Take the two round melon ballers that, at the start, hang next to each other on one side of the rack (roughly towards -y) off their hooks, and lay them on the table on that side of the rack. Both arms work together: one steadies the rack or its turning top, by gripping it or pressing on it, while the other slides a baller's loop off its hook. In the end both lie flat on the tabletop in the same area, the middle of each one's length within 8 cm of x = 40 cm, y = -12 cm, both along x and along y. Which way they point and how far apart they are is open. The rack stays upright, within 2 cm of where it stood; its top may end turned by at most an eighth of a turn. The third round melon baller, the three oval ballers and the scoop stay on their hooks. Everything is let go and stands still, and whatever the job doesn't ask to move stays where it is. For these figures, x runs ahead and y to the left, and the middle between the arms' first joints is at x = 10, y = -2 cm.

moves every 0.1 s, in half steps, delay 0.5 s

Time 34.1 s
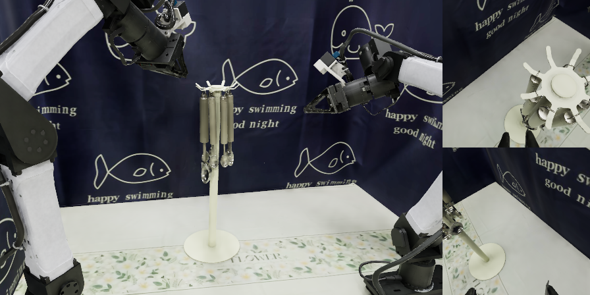C520 R555554466412538528536517592046 L487529441550559563580495440007

R458490457499468518500 L506486498507504499500
R462496461494472515494 L505486496507502499500
R462494469500472516494 L505488496506502501500
R460496465500472516500 L505488496506502501500
R473500473495480509500 L502488499506502501500
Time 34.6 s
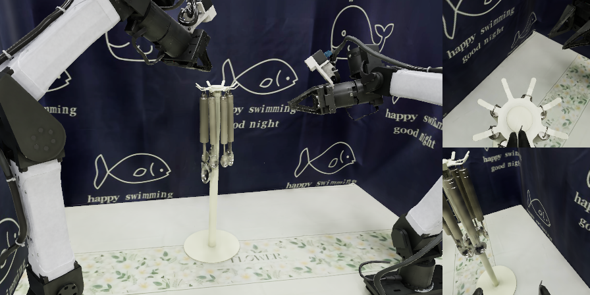C520 R545550462403521513516509598037 L497527441557554562575497434000

R479500476492482506495 L500488500
R478498479495484507495 L500488500
R478500479498484507500 L502490499
R480502481497484505500 L502494499
R481502482497484505500
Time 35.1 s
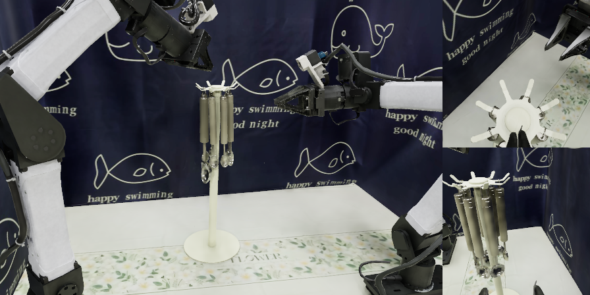C520 R536548457400508496497503600030 L498527441558553562574498433000

R481502482497484505500
R482502481497486505500
R488502484496490501500
R493502488494492499500
R495502491494494499500
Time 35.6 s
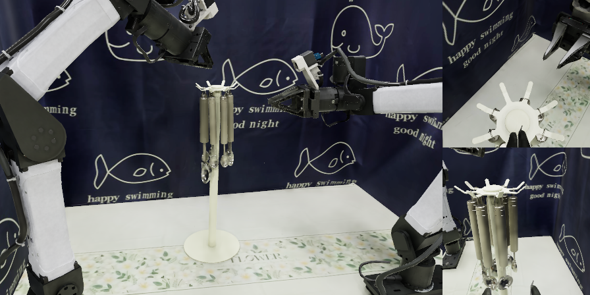C520 R532547455401503489489500599026 L498525440558552563574499433000

R495500491
R497500492
R497500492
R496500495
R498500497
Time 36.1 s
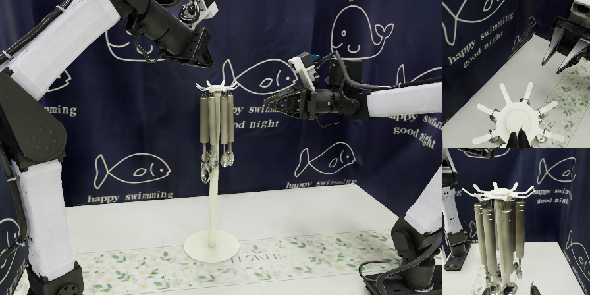C520 R531548454401501484484500599026 L498525441558552563574499433000

hold
hold
hold
R475510491 L510516513494500505500
R456520486 L520526522489500509500
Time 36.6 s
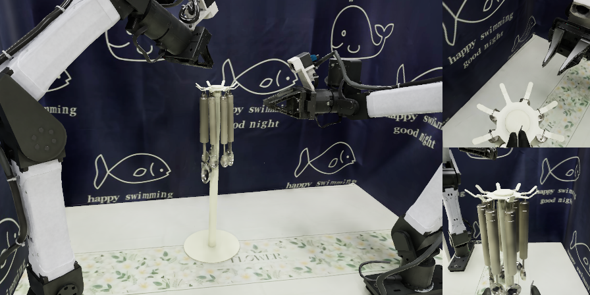C520 R530548453402501483483501598026 L498525441558552563574499433000

R460522491 L520532522487500510500
R462516504499508498500 L514536517489500509500
R462508507500510500500 L506530508492500506500
R462504507500508500500 L500524503492500506500
R467500510500510500500 L502530503491500507500
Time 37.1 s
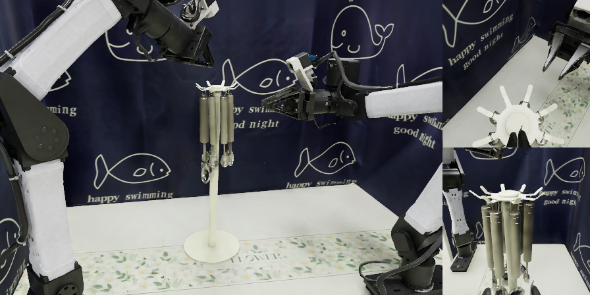C520 R527548450402500478478500598026 L500526442557554562574499433000

R479494512503510500500 L502528503492500506500
R483488511504510502500 L500522503
R483484511505508503500 L497520500
R480484510505508503500 L497524500
R480482510505506503500 L495526497
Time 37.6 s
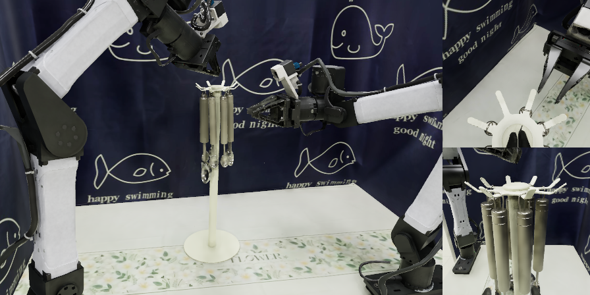C520 R519553448403502478478503597026 L502531445554560559574499433000

R480478510507506505500 L491520492
R483474511507506505500 L489514489
R489472511507508505500 L490514490
R494470512507508505500 L491514492
R496470514507506505500 L491514492
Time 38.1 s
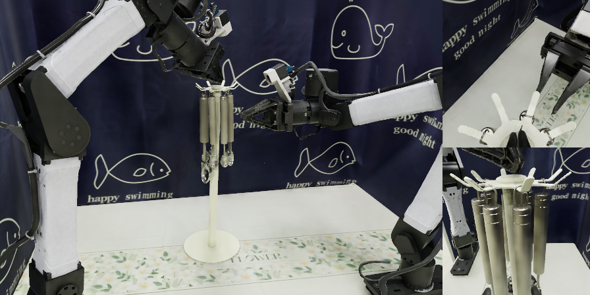C520 R516554447402503479479504598026 L504535446554561558574499433000

R496470511507506505500 L491514492
R496472511507506505500 L491514492
R499480508505504503500 L493514495
R499488506 L496514498
R500494503 L499512498
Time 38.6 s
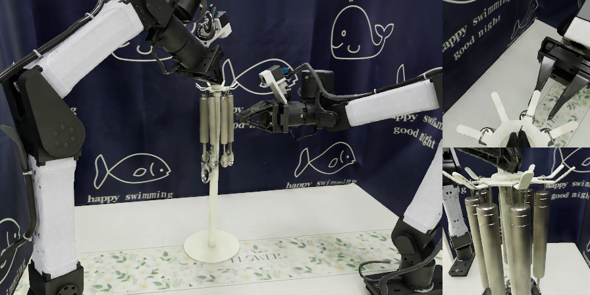C520 R514555447402503479479504598026 L503535446554560558574499433000

L500512500
L498512501
L498512501
L498512501
L500510503
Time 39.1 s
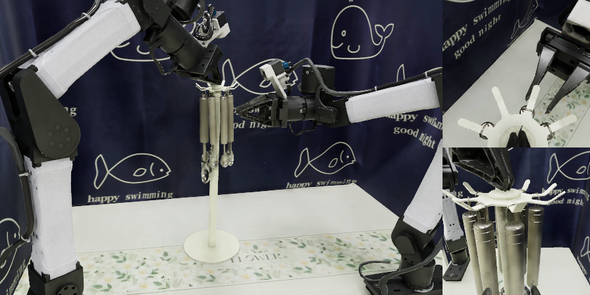C520 R514551448402501481481501598026 L502535445554560559574499433000

L500510503
L502508503
L502508503
L502508503
L502508503
L502508503
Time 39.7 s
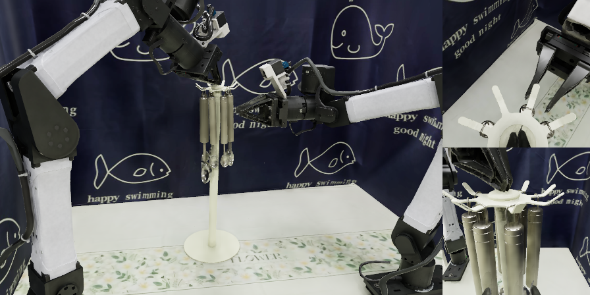C520 R514551448402501481481501598026 L502535445554560559574499433000

L502506503
L502508503
L502506503
L504506502
L504506502
R483500498 L502506503
R465498494 L502506503
R455500492 L501506502
R457500493 L502506503
R472500500500504500493 L502506503
R486498501501504502493 L501506502
R493496501 L502506503
R496496498 L502506503
R496496498 L501506502
R498496497 L501506502
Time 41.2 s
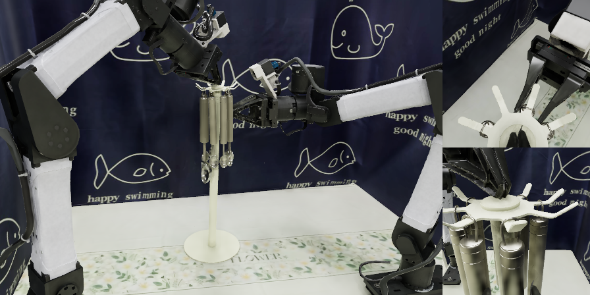C520 R507552448402502480480501598022 L502535445554560559574499433000

R498498497500500500481 L501506502
R499498498500500500481 L502506503
R499498498500500500486 L501506504
R499498498500500500486 L501506504
R500498500500500500486 L501506502
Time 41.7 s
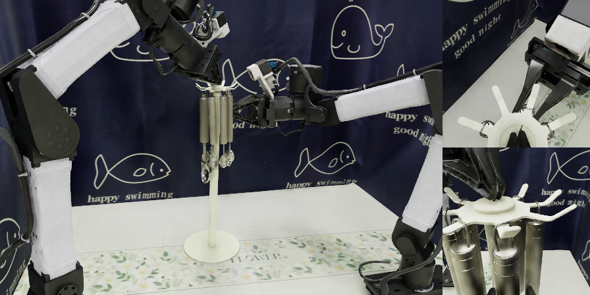C520 R506551448402501481481501598019 L502535445554560559574499433000

R508494504 L503506500
R516488508 L501506502
R524484511 L502506503
R533478512 L501506502
R538472516 L501506502
R537470511 L501506502
R533468507 L501506502
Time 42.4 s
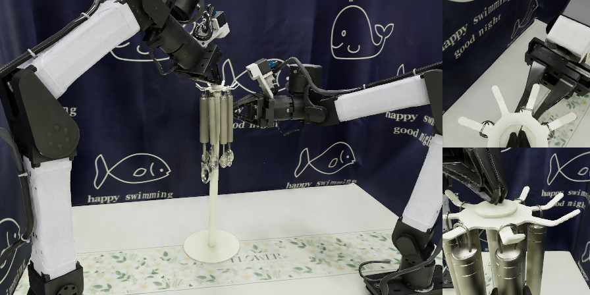C520 R506551448402502481481501598015 L502535445554560559574499433000

R527474502 L501506502
R527478502 L501506502
R528480500 L501506502
R531478504 L503506500
R531474501 L503506500
